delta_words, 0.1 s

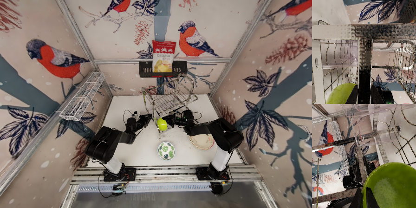R 54 649 392, -97 8 25, 2 97 -24, 6. L -50 651 419, 70 10 71, 8 -100 6, 19. Camera 797, -1 77 64, 100 1 0

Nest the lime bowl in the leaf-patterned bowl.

R left 3 up 14 near 6 ccw 2 tipleft 3 close 6 L left 3 down 1 away 2 ccw 1 close 13
